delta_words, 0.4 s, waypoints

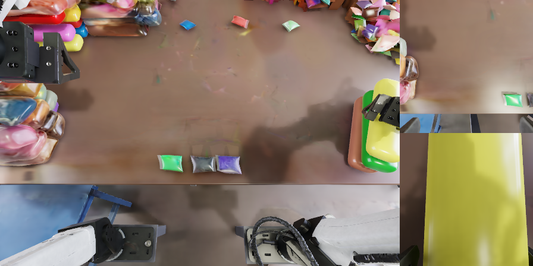R 516 453 261, 23 84 49, 90 2 -44, 94. L -260 234 222, 0 89 45, 100 0 -1, 94. Camera 549, 0 91 42, 100 0 0

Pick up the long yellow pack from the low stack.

R right 6 down 2 away 3 tipaway 1 tipright 1
